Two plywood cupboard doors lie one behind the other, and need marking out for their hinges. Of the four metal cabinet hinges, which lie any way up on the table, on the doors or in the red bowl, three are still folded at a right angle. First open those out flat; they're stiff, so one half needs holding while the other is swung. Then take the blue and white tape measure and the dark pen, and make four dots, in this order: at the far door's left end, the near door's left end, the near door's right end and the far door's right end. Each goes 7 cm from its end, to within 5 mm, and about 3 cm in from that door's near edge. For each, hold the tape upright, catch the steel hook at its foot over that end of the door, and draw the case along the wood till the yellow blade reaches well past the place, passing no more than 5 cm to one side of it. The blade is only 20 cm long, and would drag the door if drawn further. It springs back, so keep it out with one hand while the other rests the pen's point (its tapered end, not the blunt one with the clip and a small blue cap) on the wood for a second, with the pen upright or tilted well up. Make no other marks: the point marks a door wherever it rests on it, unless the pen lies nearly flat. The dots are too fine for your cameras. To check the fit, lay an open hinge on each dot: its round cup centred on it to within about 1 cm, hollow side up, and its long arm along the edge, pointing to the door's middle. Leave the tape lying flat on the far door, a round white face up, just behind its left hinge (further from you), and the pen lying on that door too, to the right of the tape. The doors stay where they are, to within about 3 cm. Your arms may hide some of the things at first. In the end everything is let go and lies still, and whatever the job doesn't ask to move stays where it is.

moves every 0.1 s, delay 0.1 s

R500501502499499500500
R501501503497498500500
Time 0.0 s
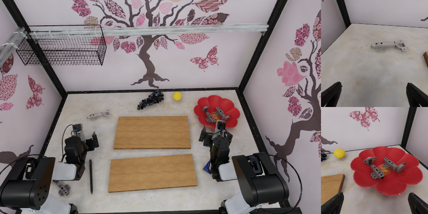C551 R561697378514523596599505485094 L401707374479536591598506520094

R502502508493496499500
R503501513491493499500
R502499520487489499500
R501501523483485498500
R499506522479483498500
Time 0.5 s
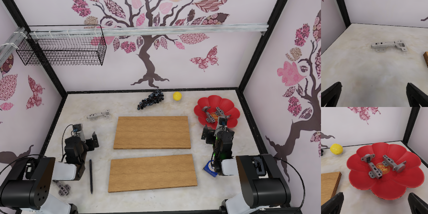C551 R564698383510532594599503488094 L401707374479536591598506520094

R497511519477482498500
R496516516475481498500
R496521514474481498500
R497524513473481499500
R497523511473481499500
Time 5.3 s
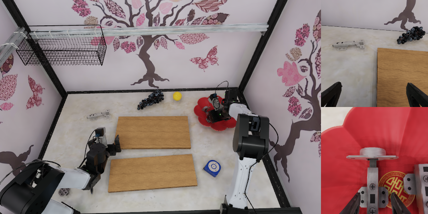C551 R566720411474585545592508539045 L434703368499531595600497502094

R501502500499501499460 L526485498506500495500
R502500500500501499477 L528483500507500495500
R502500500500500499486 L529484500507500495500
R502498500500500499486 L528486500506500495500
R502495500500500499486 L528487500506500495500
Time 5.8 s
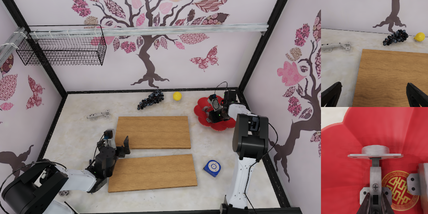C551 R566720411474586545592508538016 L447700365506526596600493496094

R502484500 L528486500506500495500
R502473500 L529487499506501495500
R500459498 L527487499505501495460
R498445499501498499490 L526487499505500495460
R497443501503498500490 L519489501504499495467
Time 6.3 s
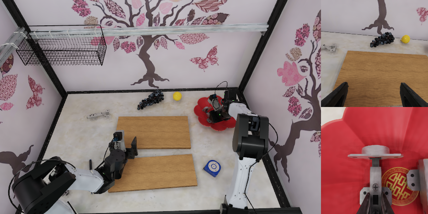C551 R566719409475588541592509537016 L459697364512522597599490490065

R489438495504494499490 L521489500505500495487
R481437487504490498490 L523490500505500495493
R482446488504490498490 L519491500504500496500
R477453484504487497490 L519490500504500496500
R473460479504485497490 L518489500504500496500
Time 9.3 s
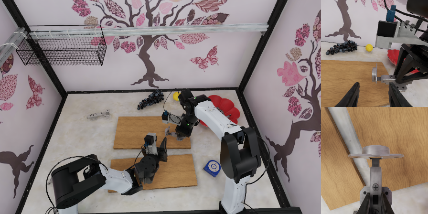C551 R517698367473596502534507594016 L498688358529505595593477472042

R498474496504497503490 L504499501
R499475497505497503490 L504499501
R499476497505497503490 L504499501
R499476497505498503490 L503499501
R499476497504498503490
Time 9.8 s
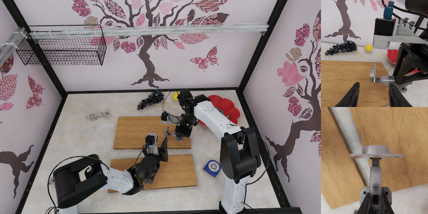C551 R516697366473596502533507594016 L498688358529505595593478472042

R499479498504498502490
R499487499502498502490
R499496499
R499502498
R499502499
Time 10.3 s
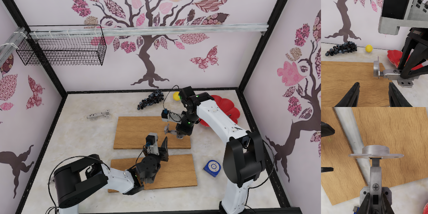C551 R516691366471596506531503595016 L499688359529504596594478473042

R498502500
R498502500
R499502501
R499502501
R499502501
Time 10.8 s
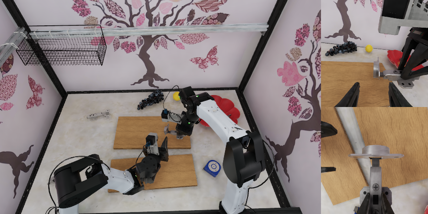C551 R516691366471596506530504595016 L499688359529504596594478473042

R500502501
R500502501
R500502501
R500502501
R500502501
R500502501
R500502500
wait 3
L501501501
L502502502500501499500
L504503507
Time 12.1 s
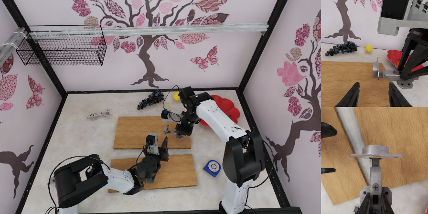C551 R516691366471595505530504595016 L499688359529504596594478473042

L505504510500502497500
L508502515500502497500
L507501520500502496500
L506500524500501497500
L506500524
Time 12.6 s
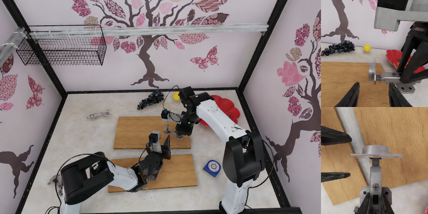C551 R516691366471595505530504595016 L502690363530504595593477472042

L505501520
L504502516
L502504511
L500506508
L499506505
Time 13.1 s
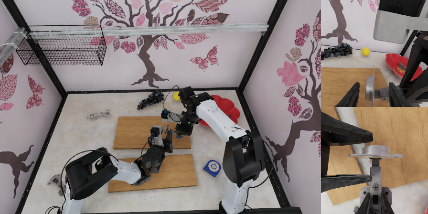C551 R516691366471595505530504595016 L504688369530502595592475471042

L498506504
L498505504
L498505504
L498505504
L499503502
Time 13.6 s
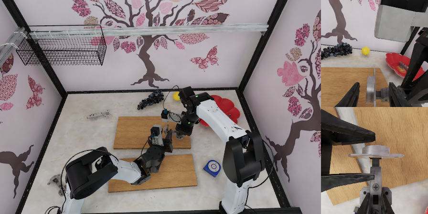C551 R516691366471595505530504595016 L504689370531503595592475471042

L500502501500500500460
L500500500500500500460
L500499500500500499480
L501498499501501499490
L501498499501501499490
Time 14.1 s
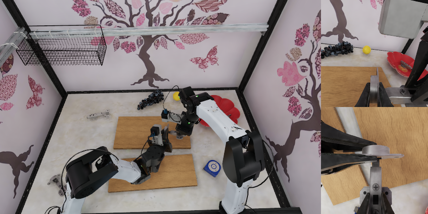C551 R516691366471596505531504595016 L503690370530504595593476471011

L501498499501501499490
L501498499
L501498499
L501498499
L501498499
R500500500500500501490 L501498499500500498490
R500501500501500503490 L500498499500500497490
R500502500502501506490 L500498500498500493490
R501503499503501509490 L499497500497500489490
R500501500506500513490 L498494500496499484490
R499499502508500516490 L497491501496499480490
R498499504509499518490 L496491502496498478490
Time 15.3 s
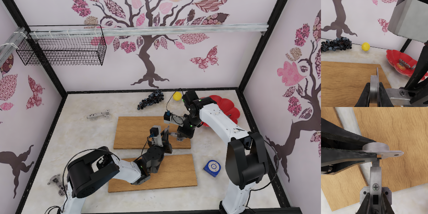C551 R517694365465594506532506594016 L504693370532506595591471471011

R497498505509499518490 L495491503495497477490
R496498506510499519490 L494490503495497476490
R495497505510499519490 L494489503495497475490
R495497505510499518490 L494489503496497476490
R495496506510498518490 L494488503496496476490
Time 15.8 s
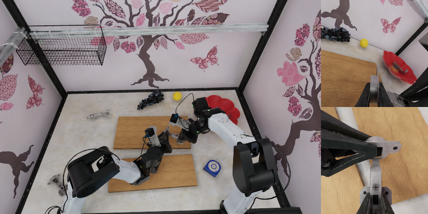C551 R518698364447584512533508594016 L503694370533507594584451475011

R495496506511498518490 L495488503496496476490
R495496505511499519490 L495488503496496475490
R494496505511499519490 L495488503496497475490
R494496505511499518490 L495488503496497474490
R493495506511499518490 L495488503496497474490
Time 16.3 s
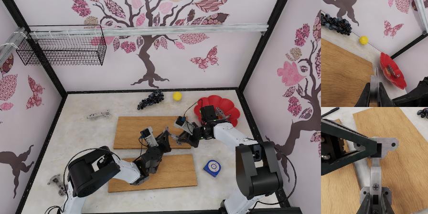C551 R517701364429568518532509594016 L502696370532508594570431482011

R494495506511499518490 L496487503496497474490
R494494506511499517490 L497487503497497476490
R494494506510499516490 L497487503497497477490
R495494505509499512490 L497488503498497481490
R495495505507499510490 L497489502499497485490
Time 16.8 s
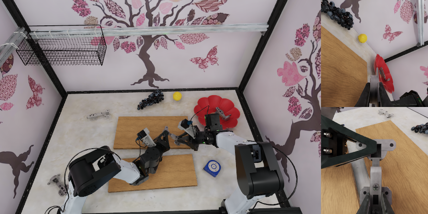C551 R517702364418551524532508594016 L502695370532506594553416488011

R495495504505499506490 L497491502500498490490
R496496504504499504490 L497492502500498492490
R496494504505498503490 L497489502500498492490
R496493504505498503490 L497489502500497491490
R496493504504498503490 L497489502500497491490
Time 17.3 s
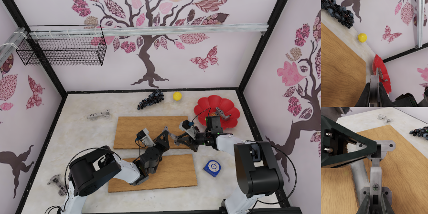C551 R516702364416548525533507594016 L502696370532506594550414489011

R497493503504498503490 L498489501500498491490
R497494503504498502490 L499489501500498492490
R498494502503499502490 L500490500501499493490
R499496501 L501490500501500495490
R499497501 L502490499501500496490
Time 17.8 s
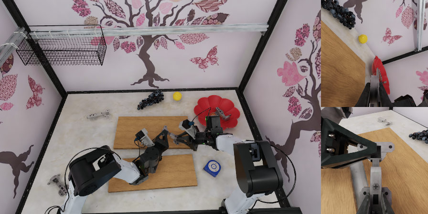C551 R516701365415545526532505595016 L501695371530506595547412490011

L502491499501501497490
L502492499
L501492500
L502493500
R501502498 L502494499
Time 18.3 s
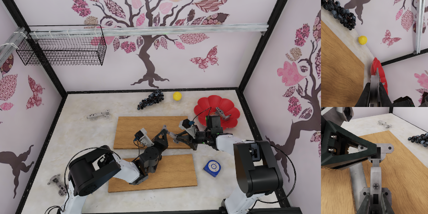C551 R515700366414543526531504595016 L500695371529505595544411491011

R501503498 L502494499
R501502498 L502494499
R501503498 L502495499
R501503498 L502495500
R501503498 L502495500
R501503498 L502495500
R501503498 L502495499
R501503498 L502496499
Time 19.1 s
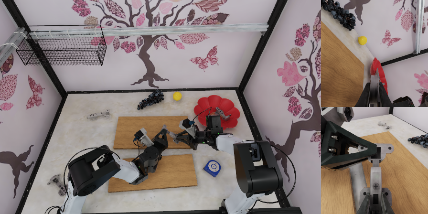C551 R515700366413543526531504595016 L500694371529505596544411491011

R501504498 L502497499
R501504498 L502497499501501499532
R502504498 L502497499501501499532
R502505498498500498490 L501500500501500502523
R502507498497501497490 L499514501499499508500
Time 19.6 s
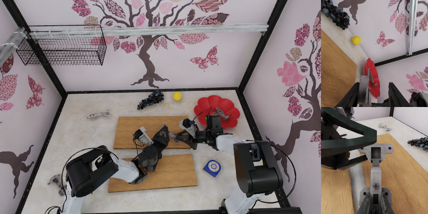C551 R515699366413541526530503595016 L501689371531500595537408488042

R502507498497501497490 L499515501499499508500
R502507498497502497490 L499515501499499508500
R502507498497502497490 L499515500499499507500
R502507498497502497490 L498515499498499506500
R502506498497502498490 L496514494498499505500
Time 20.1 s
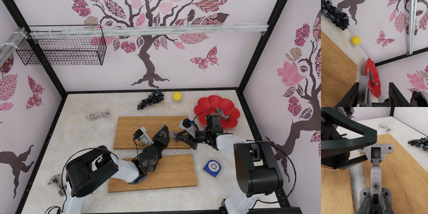C551 R515699366413541526529502596016 L501689371531500595539409488042

R502504499 L494511490498498504500
R501503500 L490509480498498504500
R502502502 L487507472499498503500
R502499505 L484504468498498502500
R504495509504502500490 L482500468
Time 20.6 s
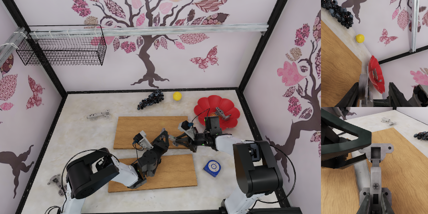C551 R514702363414545522529508595016 L500693365531503595543410489042

R501494508505501500490 L474501471495497503500
R496492505504499501490 L464510475490495507500
R489493500504497500490 L453518479486494510500
R483492496504495500490 L447531483481492515500
R479491494504494500490 L447543484479492519500
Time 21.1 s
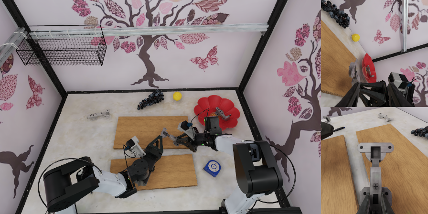C551 R515703364416548525532506595016 L495684355534501594537408488042

R474490491503493499490 L446549484477492521500
R472489490503493499490 L443553482476492523500
R473488491503493499490 L444553483477492523500
R472486491504493499490 L441553482477492523500
R480484497504496500490 L451553487480493522500
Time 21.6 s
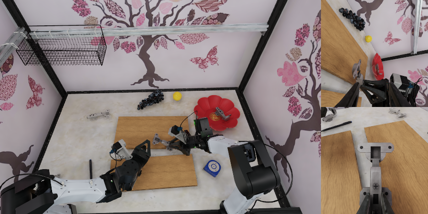C551 R506706358418554518524505597016 L480684348530519593542409505042

R477483496504495500490 L447553484479493523500
R475482497504495500490 L445552483479493523500
R469482494504493499490 L437550479477493523500
R476482497504495501490 L447547482481494521500
R476484496503495500490 L444549480479494522500
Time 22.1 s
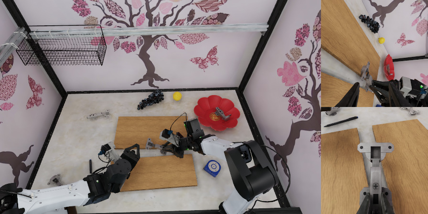C551 R498706354420559513518502598016 L469686344526534591548414518042

R475486495503495500490 L441553477477494524500
R477485497503495501490 L446549480480494522500
R483485500503496502490 L457544483484495519500
R483487499502497501490 L454546480482495520500
R476488495501495500490 L443546477479494521500
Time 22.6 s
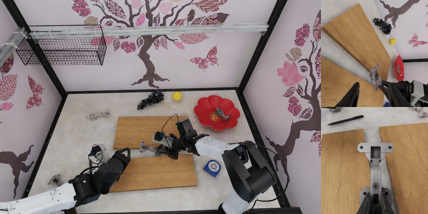C551 R492706351423562511514500599016 L459689340522546586553421529042

R467488491501493499490 L433543473477492522500
R474489495501494501490 L443542475480493521500
R483493499500497501490 L456542477481495520500
R483496497500497500490 L453541476480495520500
R475495493500495499490 L443537474478494520500
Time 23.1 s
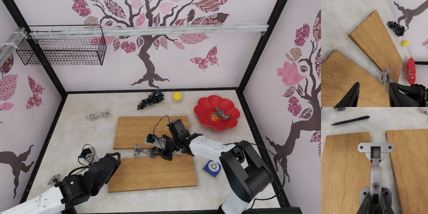C551 R485705348425565508508498600016 L448693336516557580558429540042

R467493490500493498490 L435534471477494521500
R472492493500494500490 L445530472479496519500
R474493494500495499490 L447531469477497520500
R474495493500495499490 L446532466475497520500
R469496490500494498490 L439531463474496520500
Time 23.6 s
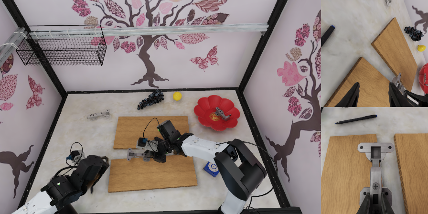C551 R477705344428570503502497600016 L434696333507569572560440552042

R474494492500495499490 L449528465477498518500
R477497494499496500490 L451528463476499517500
R479501495499496500490 L451528461474500517500
R476505494499496499490 L444527459472498517500
R479502494499496500490 L458524461475500514500
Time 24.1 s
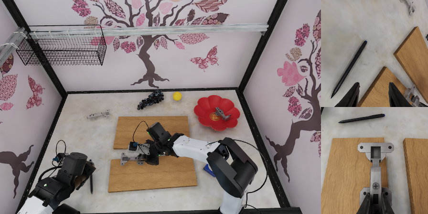C551 R471707341432573500497497600016 L420699328496577563563453562042

R482503497500497502490 L461524459474502513500
R485505499500498503490 L461524458473502512500
R484508500500498503490 L456523457473499511500
R484505500500497504490 L471521461476501509500
R486504500500497504490 L480521462476503506500
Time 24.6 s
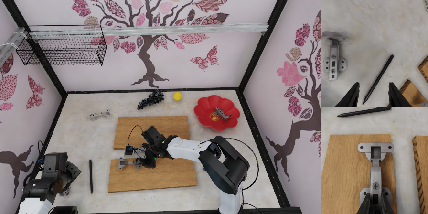C551 R467713338436576497494498600016 L401701322481585549562472573042

R487501502501498505490 L483520464477503505500
R488501502501498506490 L480519464477500504500
R488502501501498505490 L483518465478500503500
R490504499500498505490 L488517466479500502500
R491504498499498504490 L492517468481500501500
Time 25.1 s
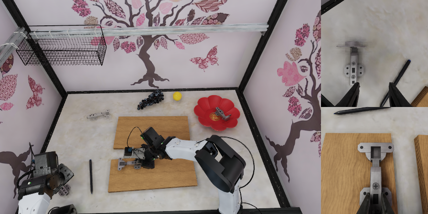C551 R466715339435576498494497600016 L393703319475588541565484574042

R492504498499498504490 L494516468482499500500
R491502498499498504490 L494516468482499500500
R492502498499498504490 L494516469482498500500
R492502497499498504490 L495516469482498499500
R492502497499498504490 L498515471483498499500
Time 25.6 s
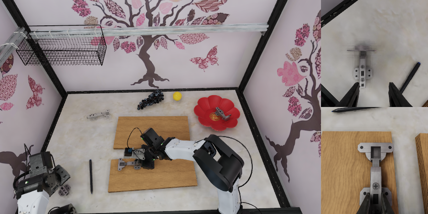C551 R466717339435576498494497600016 L390704317473589536566490574042

R492501497499498504490 L500513472485498498500
R492501497499498504490 L502513473486498498500
R493501497499498503490 L503513473486497498500
R493501497499498503490 L503513474486497498500
R494501496498498503490 L503513474486497497500
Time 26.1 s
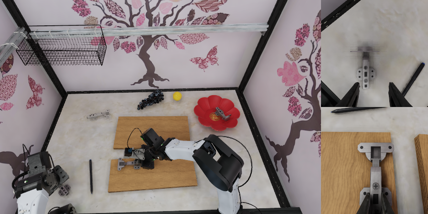C551 R466717340434575499494496600016 L389704316472590535567492574042

R495501496498498502490 L503513475487497498500
R497501496498498501490 L503510477489497498500
R499502496 L503508482491498498500
R500502496 L503506486494498498500
R500502496 L503505491496499499500
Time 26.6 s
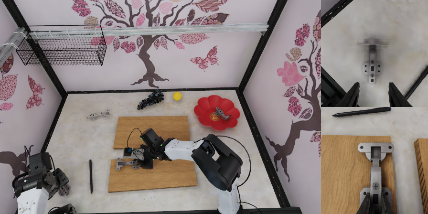C551 R464717339432573498494496600016 L389706312473592527565497576042

R500502497 L502503495
R501502497 L501502498
R501502497 L501502500
R501502497
R501502497
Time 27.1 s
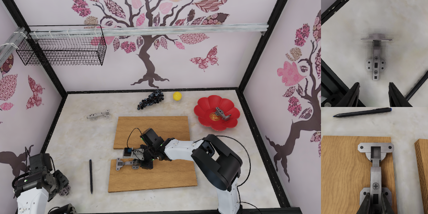C551 R464716339432573498493497600016 L389707310473594523564500577042

R501502498
R501501498
R502502498
R502501498
R502501499
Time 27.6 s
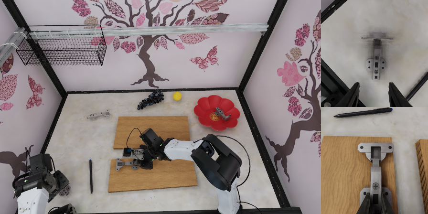C551 R464717339432573497493497600016 L389707309473594522564500577042

R502501499
R502501499
R502501499
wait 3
L500503500
L500506501
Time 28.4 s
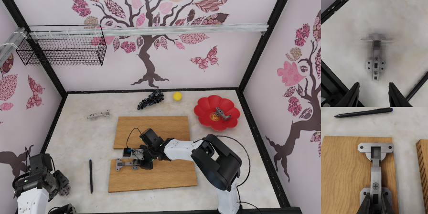C551 R464717339432573497493497600016 L389707310473593523564500577042

R502499500 L499513502500500499500
R502499500 L498518504
R502498499 L497523506501501498500
R502498499499501500490 L496525508502501498500
R502498499 L495522510503501498500
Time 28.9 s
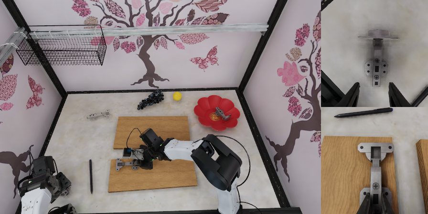C551 R464717339432573497493497600016 L389714310474594522564500577042

R502498499 L495519512503502499500
R502498500499501500530 L495514513504502499500
R502498500499501500530 L496512512503502500500
R502497500500501501524 L496508510503502500500
R497491506503501503500 L497506508503502500500
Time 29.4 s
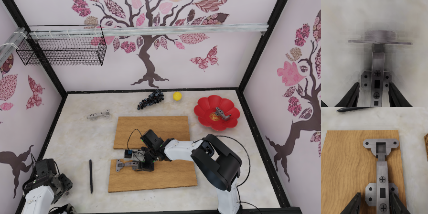C551 R466718337435575494492501600044 L387722312475594522563499577042

R499487507503501503500 L498503506
R502483507503501503500 L499501504
R507471507503501503500 L500500503
R511460509504501504500
R510450510504501505500
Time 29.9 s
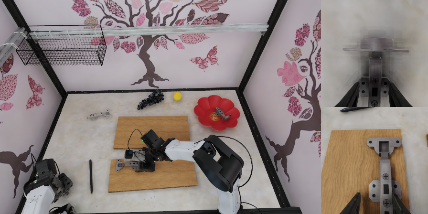C551 R467716335435576493492503600044 L387723313474593525564498577042

R510447512504501506500
R505454512502501508500
R500459513501501510500
R496467513500502512500 L500500500500500500460
R492471514499502514500 L500500500500500500460
